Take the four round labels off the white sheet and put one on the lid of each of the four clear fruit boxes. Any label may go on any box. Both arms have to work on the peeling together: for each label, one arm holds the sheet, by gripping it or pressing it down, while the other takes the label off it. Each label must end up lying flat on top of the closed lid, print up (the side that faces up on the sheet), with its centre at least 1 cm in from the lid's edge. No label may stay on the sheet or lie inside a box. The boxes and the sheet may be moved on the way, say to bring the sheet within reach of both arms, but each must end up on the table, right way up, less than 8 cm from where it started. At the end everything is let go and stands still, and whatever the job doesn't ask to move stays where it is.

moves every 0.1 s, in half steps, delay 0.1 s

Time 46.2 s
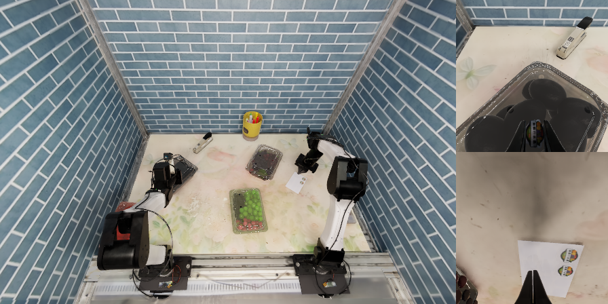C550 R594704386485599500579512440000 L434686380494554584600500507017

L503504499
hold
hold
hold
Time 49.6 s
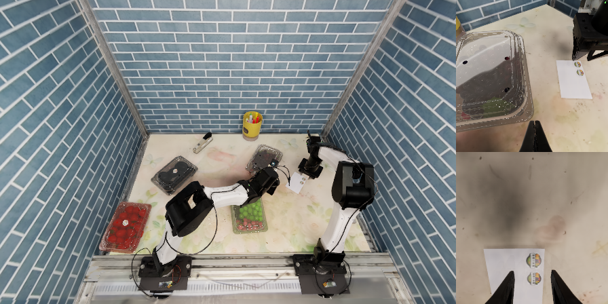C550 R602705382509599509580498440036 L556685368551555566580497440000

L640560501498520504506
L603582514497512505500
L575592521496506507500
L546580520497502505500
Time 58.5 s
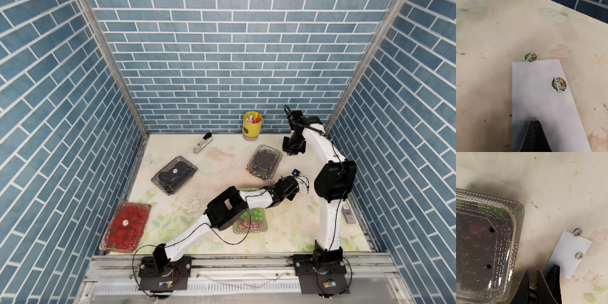C550 R576678398502598519597503474005 L584711373559553561573496432000

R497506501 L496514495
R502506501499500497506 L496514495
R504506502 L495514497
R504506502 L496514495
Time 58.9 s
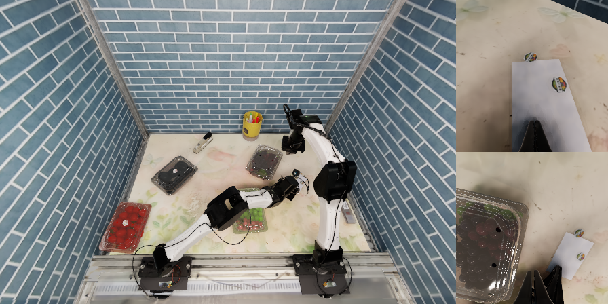C550 R575677398502598520597503475001 L584711373559553561573496432000

R504506502499500497506 L496514495
R504506502 L495514497
R523528499496516500537 L495514497
R546550495490530502537 L495514497
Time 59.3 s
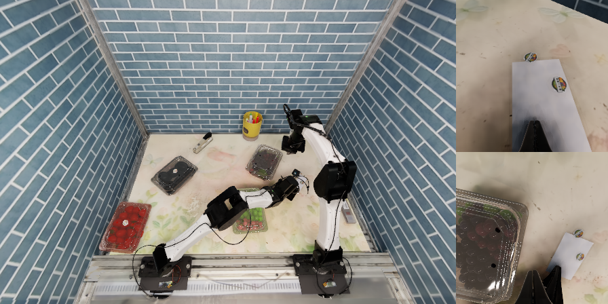C550 R575677398503598520597503475007 L584711373559553561573496432000

R581588488482558504521 L495514497
R613610487479578505500 L495514497
R619620488481580506500 L496514495
R609620487484572505500 L496514495
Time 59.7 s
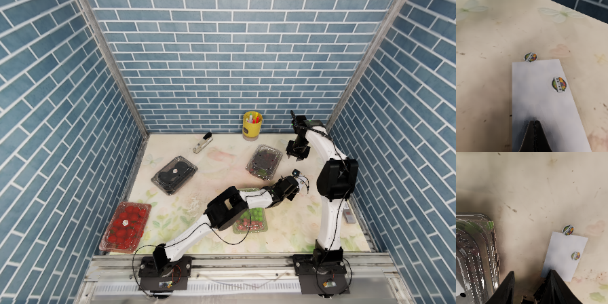C550 R587688396505599510587500452036 L584711373559553561573496432000

R572596488491548504500 L495514497
R545574492498528504500 L495514497
R519544499502514501500 L495514497
R508524502504506502500 L496514495
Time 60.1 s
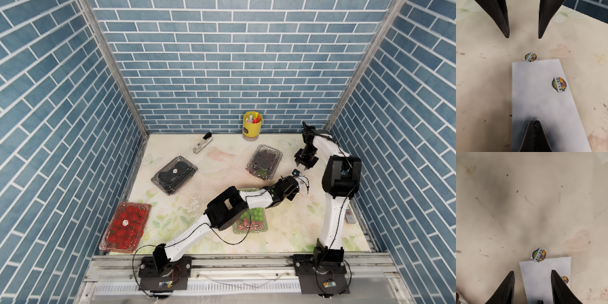C550 R599703393506600503573497432036 L584711373559553561573496432000

R504510505504506502500 L496514495
R504508497 L495514497
R504508493 L495514497
R503508490 L495514497
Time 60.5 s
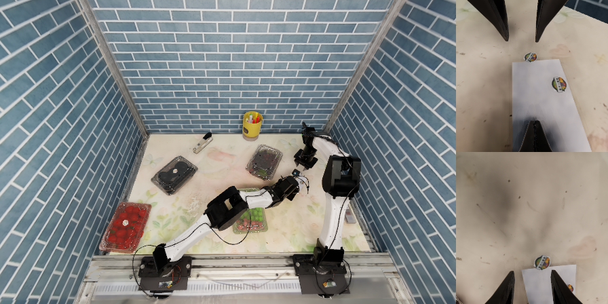C550 R599704395506600505573499431036 L584711373559553561573496432000

R502504492 L496514495
R502500496 L496514495
L495514497
L495514497
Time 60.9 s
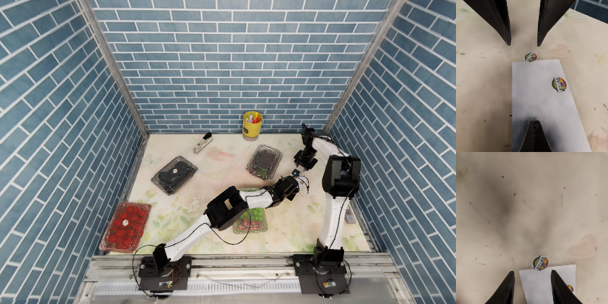C550 R599705394506600504572499430036 L584711373559553561573496432000

L495514497
L496514495
L495514497
L495514497
R500514491 L496514495
R499530484 L496514495
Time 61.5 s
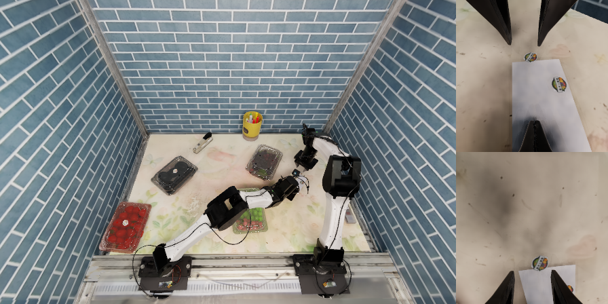C550 R599706394505600504571499430036 L584711373559553561573496432000

R499536484 L495514497
R501524498 L496514495
R503508515510498498500 L496514495
R502514513507498499500 L495514497
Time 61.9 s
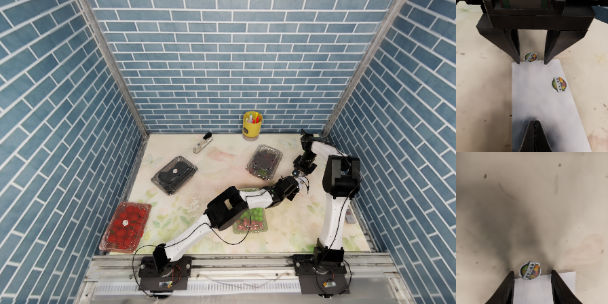C550 R599711389505600500571496430036 L584711373559553561573496432000

R501516514507498499500 L496514495
R502518513507500499500 L496514495
R502518513505498498495 L496514495
R502518513505498498495 L495514497
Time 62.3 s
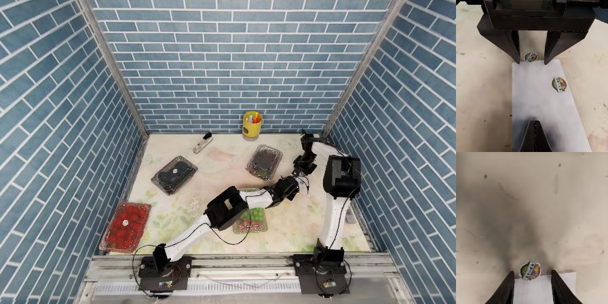C550 R599712389505600501571497430035 L584711373559553561574496432000

R502518513505498498493 L495514497
R503518511504500497495 L495514497
R504518509 L496514495
R504518509 L496514495
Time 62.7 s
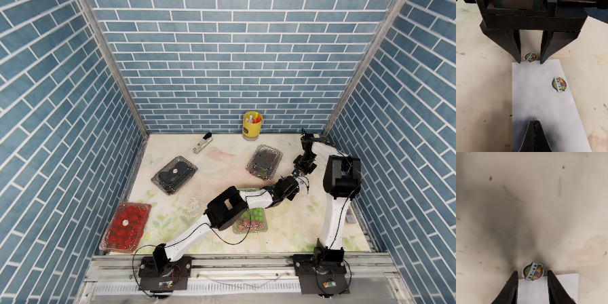C550 R599712390504600502571499430028 L584711373559553561574496432000

R504516509 L495514497
R504516509 L495514497
R504516509502498496495 L496514495
R504516509502498496495 L496514495
R503516506501500498493 L495514497
R503516506501500498493 L495514497
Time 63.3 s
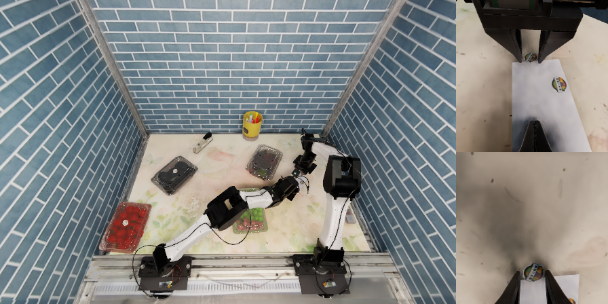C550 R599712390504600503571499430023 L584711373559553561574496432000

R502516505501500498493 L496514495
R502516505501498498493 L495514497
R502516505501498498495 L496514495
R502516505500500500495 L496514495
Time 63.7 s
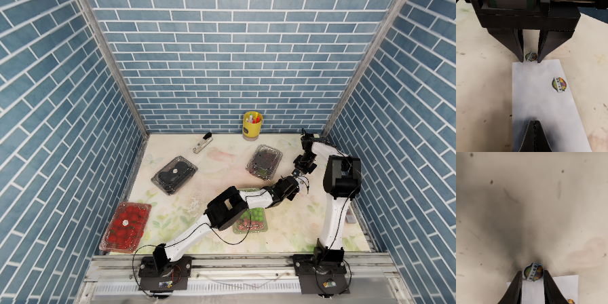C550 R599712390505600503571498430020 L584711373559553561574496432000

R502500505500500500506 L495514497
R502484505 L495514497
R502466505 L495514497
R502448505 L495514497
R500452504 L495514497
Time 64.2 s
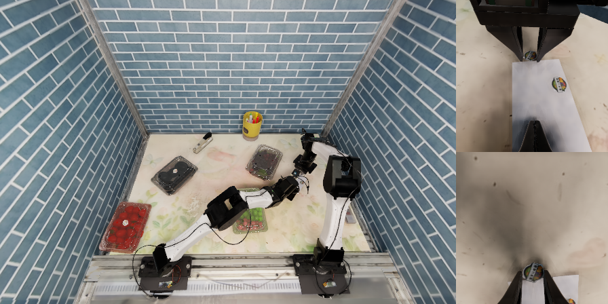C550 R599711391505600504571499430020 L584711373559553561574496432000

R499464497 L495514497
R500474491 L496514495
R500476491 L496514495
R501476494 L495514497
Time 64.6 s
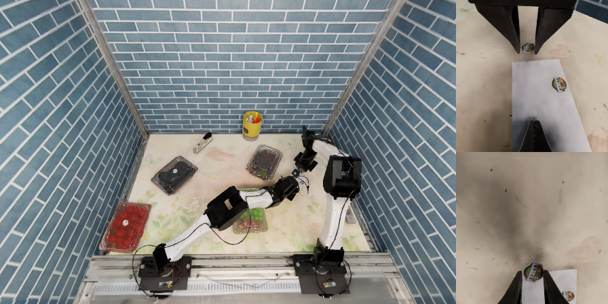C550 R599708392505600504571499430020 L584711373559553561574496432000

R500476496 L496514495
R499480497 L495514497
R502484496 L495514497
R502490496 L496514495
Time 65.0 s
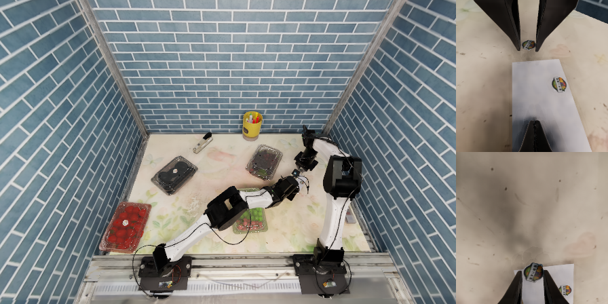C550 R599707392505600503571499430020 L584711373559553561574496432000

R500490500 L496514495
R501492503 L495514497
R500492504 L495514497
R500492504 L496514495
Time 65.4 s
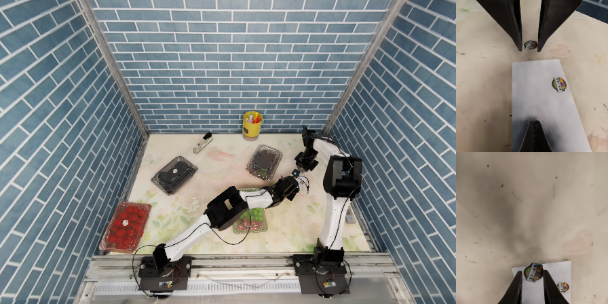C550 R599706391505600502571498430020 L584711373559553561574496432000

R500494504 L496514495
R501494503 L495514497
R501494503 L496514495
R501494503 L495514497
L496514495
L496514495
L496514495
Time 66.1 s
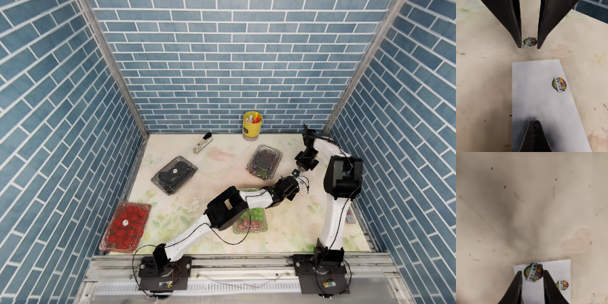C550 R599705391505600503571499430020 L584711373559553561574496432000

L496514495
R495476497 L496514495
R491448495 L495514497
R472402497 L496514495
R457370496 L496514495
R413384506499474497500 L495514497
R374416508493450496500 L495514497
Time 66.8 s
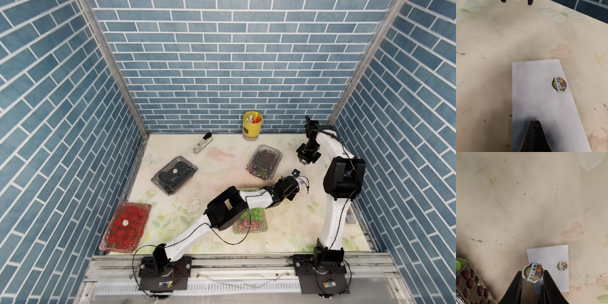C550 R597690396505599509572503431020 L584711373559553561574496432000

R342468500488432493500 L496514495
R334516494482422491500 L495514497
R344550470477424488500 L496514495
R358552461480426487500 L496514495
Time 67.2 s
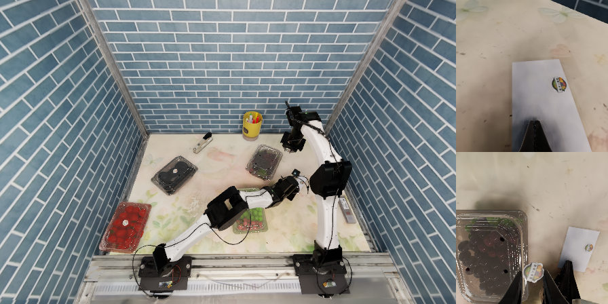C550 R571676400503598517591505459020 L584711373559553561574496432000

R387548466485446490500 L496514495
R410546478490462493500 L496514495
R443558493492480494500 L495514497
R463568501491490495500 L496514495
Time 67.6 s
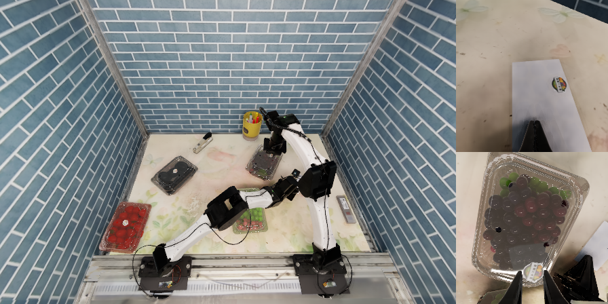C550 R552678394501599515599501487020 L584711373559553561574496432000

R482570504489496494500 L496514495
R490572502489498494500 L495514497
R494564499489500494500 L496514495
R495556497489500494500 L496514495
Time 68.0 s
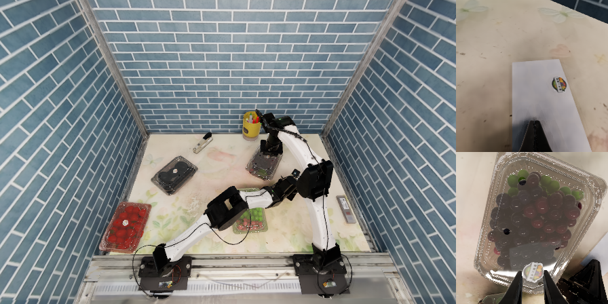C550 R550681395501599514599500489020 L584711373559553561574496432000

R494542499493500496500 L496514495
R494540499493500496500 L495514497
R495540497491500495500 L495514497
R494538495491500495500 L496514495
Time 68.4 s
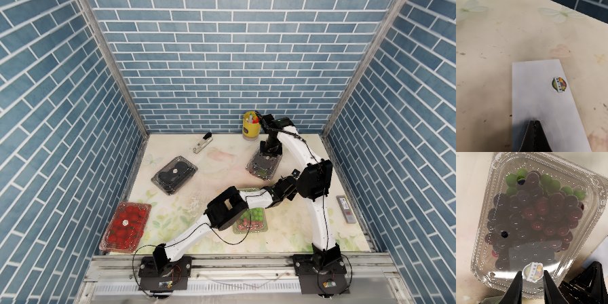C550 R550683395502599514599500489020 L584711373559553561574496432000

R496538495491500495500 L496514495
R494528495493500496500 L495514497
R496516495 L495514497
R498504499 L496514495
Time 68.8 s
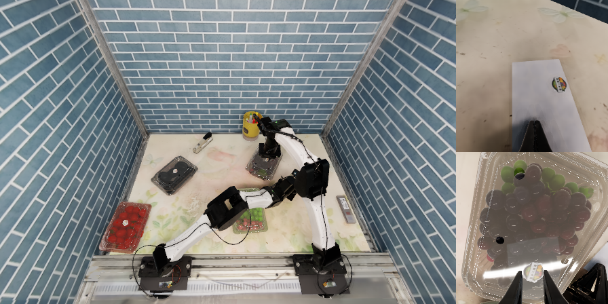C550 R550687395503599511599498489020 L584711373559553561574496432000

L496514495
L496514495
L496514495
R500504500 L495514497
R501510503 L495514497
R500510500500500500517 L496514495
R500504500502500501517 L496514495
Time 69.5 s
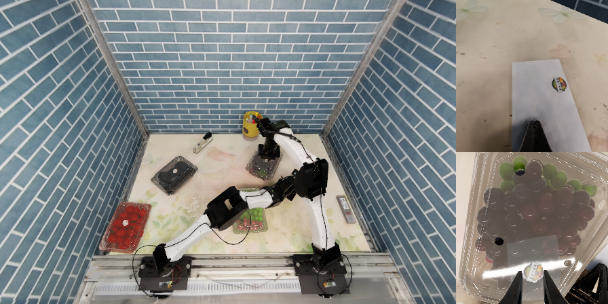C550 R550688394504599510599497489022 L584711373559553561574496432000

R498506499501500503511 L495514497
R496506500 L496514495
R494506499 L496514495
R494506499 L495514497
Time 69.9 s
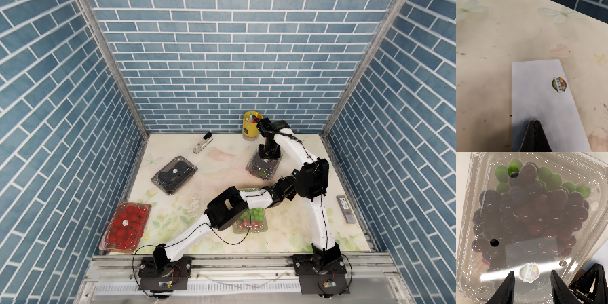C550 R551688394506599511599495488035 L584711373559553561574496432000

R494482499 L495514497
R494460499 L496514495
R508442489 L495514497
R529432475 L495514497
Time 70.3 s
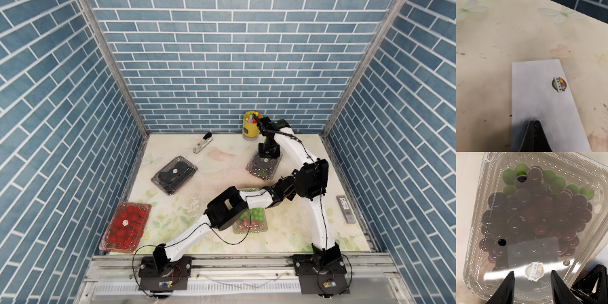C550 R549686396503599512599498489035 L584711373559553561574496432000

R584444465493520501500 L496514495
R628442472494540503500 L496514495
R666448477495562504500 L496514495
R677460478499574506500 L496514495
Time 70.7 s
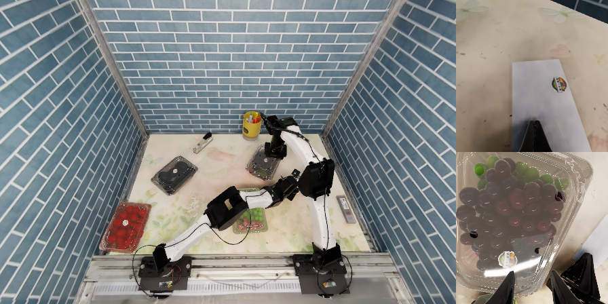C550 R560684392504600506597498478035 L584711373559553561574496432000

R661486456497576505500 L496514495
R642502444499576506500 L496514495
R614528442503568506500 L496514495
R591546451509560505500 L495514497
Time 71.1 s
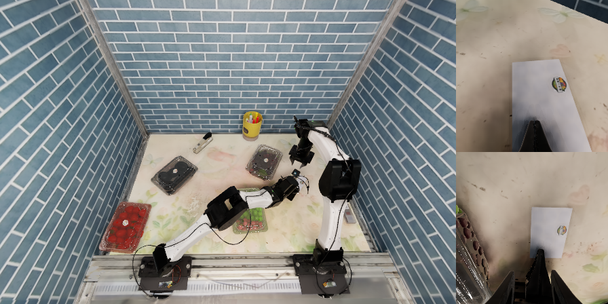C550 R588687384504600496580494441035 L584711373559553561574496432000

R553562472512538502500 L496514495
R527568492516520499500 L496514495
R507554513519508499500 L496514495
R501536519521502500500 L496514495
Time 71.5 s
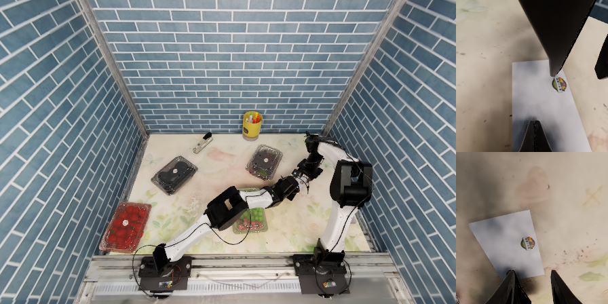C550 R597703373501600491567492426035 L584711373559553561574496432000

R503504529522502498500 L495514497
R502484526517500498500 L495514497
R504472522514500499500 L496514495
R503470515510500498500 L496514495
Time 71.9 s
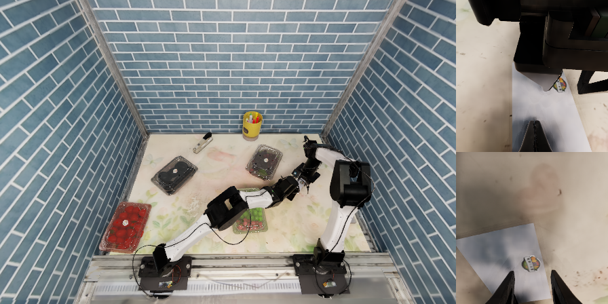C550 R597709375501600496566496425035 L584711373559553561574496432000

R502468510508500497500 L496514495
R503468506507500499500 L495514497
R502470505505500498500 L495514497
R502476505 L496514495
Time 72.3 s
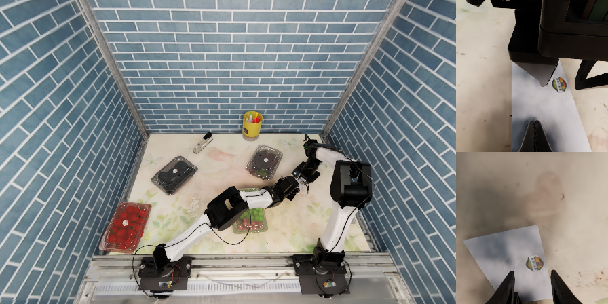C550 R597708376501600498566498425035 L584711373559553561574496432000

R501488503 L496514495
R502496501 L496514495
L495514497
L495514497
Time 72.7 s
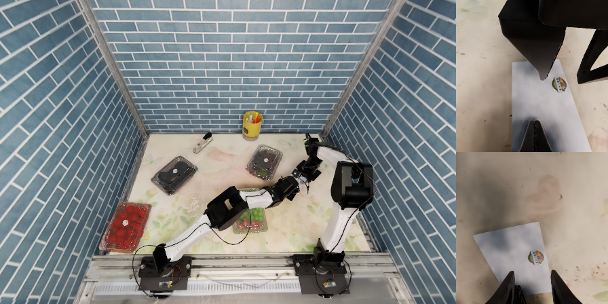C550 R597705376501600500566499425035 L584711373559553561574496432000

L496514495
L496514495
L496514495
L495514497
L496514495
R501516498 L496514495
R503530495 L496514495
R503538495 L495514497
R501544489 L495514497
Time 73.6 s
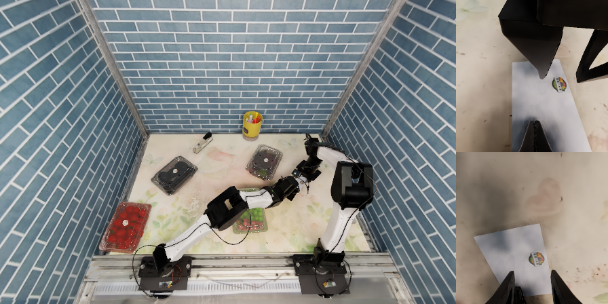C550 R597706376502600500566499425035 L584711373559553561574496432000

R501542494 L496514495
R501544494 L496514495
R501540494 L496514495
R501540489 L495514497
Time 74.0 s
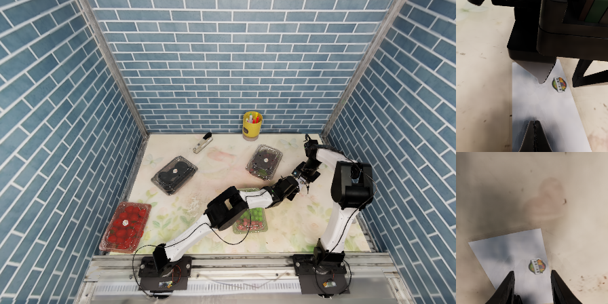C550 R597709377502600502566500425035 L584711373559553561574496432000

R501536489495500502495 L495514497
R500536487493500501495 L496514495
R501534485493500501493 L496514495
R501534485493500501500 L496514495
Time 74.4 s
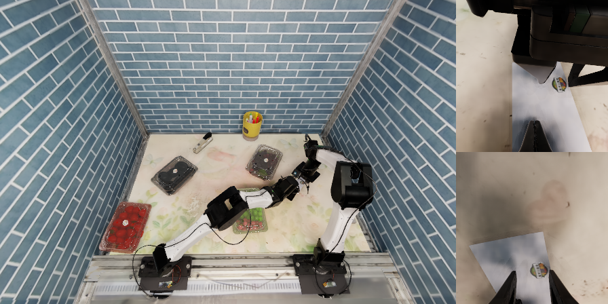C550 R597709377502600503566501425031 L584711373559553561574496432000

R501534485493500501500 L495514497
R501532485493500501500 L495514497
R500526487493500501500 L496514495
R500518491495500502500 L495514497
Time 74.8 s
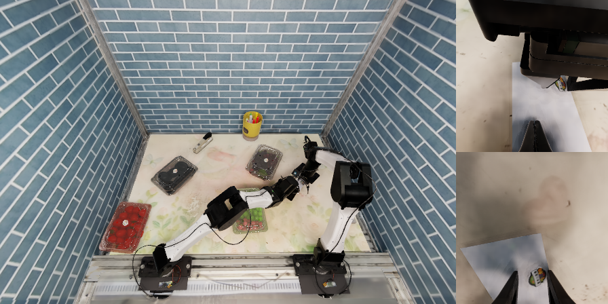C550 R597711377502600503566501425028 L584711373559553561574496432000

R500518491495500502495 L496514495
R500518491495500502495 L496514495
R497516492495500502493 L496514495
R495516493495500502493 L495514497
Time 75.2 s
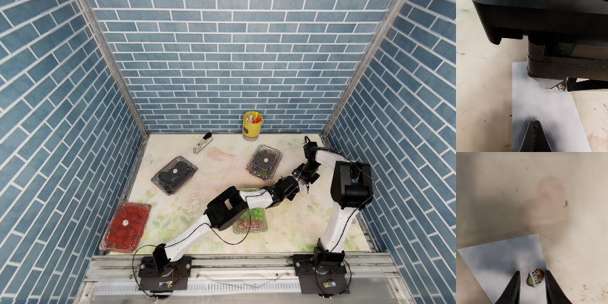C550 R598711376503600502566500425023 L584711373559553561574496432000

R494516495496500503493 L496514495
R493516496495500504493 L496514495
R495516497497500505495 L496514495
R495516497497500505495 L496514495
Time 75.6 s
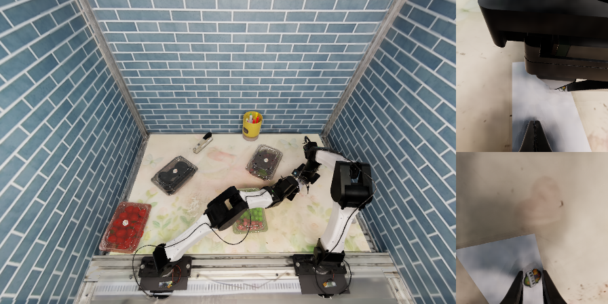C550 R598711376504600501566498425017 L584711373559553561574496432000

R493500496497500505493 L495514497
R493484496497500505495 L496514495
R491468495497500505494 L496514495
R490452497497500505495 L495514497
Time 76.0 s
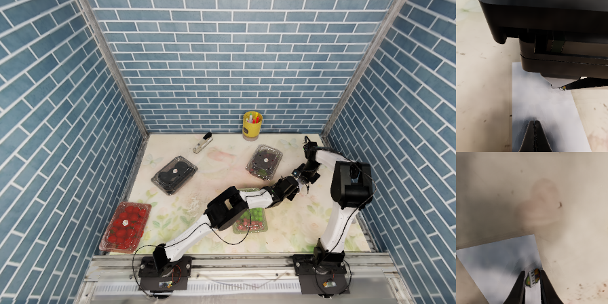C550 R598711376504600501566498425013 L584711373559553561574496432000

R490454497497500505495 L495514497
R492460498500500504495 L495514497
R495466502503500504495 L497490496
R495468506 L499468497497502501500
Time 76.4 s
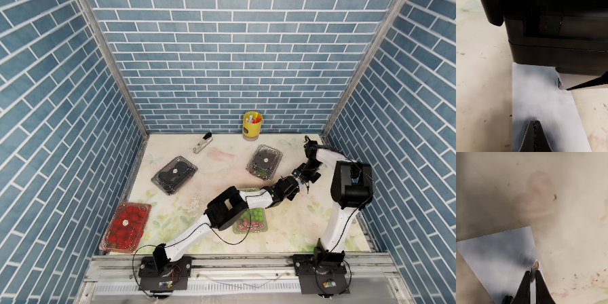C550 R598709374503600498566496425004 L584711373559553561574496432000

R495468509505500503500 L500452500499502497500
R495468509505500503500 L503434499500502496500
R497470510505500503500 L503436499
R497474510506500501506 L502438501
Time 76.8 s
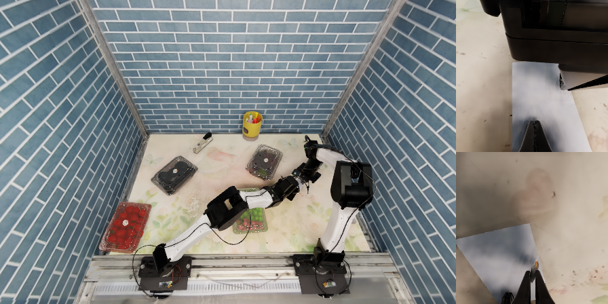C550 R598708374502600497566496425004 L584711373558554561574497432000

R499480506 L504438502501502494500
R498484504 L506436501501502494500
R500490504 L506438501501502494500
R500494504 L506438501501502494500
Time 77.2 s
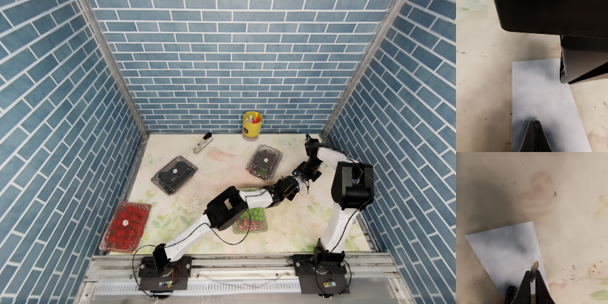C550 R597705375502600499566498425004 L584711373558555560574497432000

L507438504502500492500
L511440506506500489500
L515440510507500486500
L519442512508500484500
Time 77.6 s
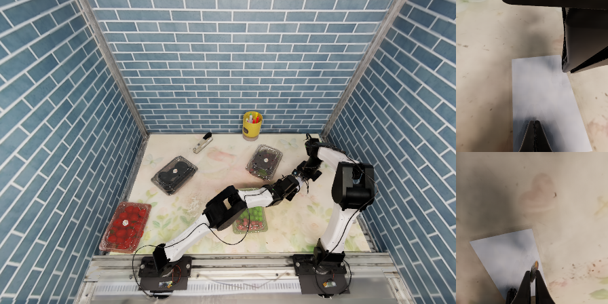C550 R597705375502600499566498425004 L582711372555560559574499432000

L520442513509500482500
L520444513509500482500
L519446512509500482500
L519446512508500484500
L517450511508500484500
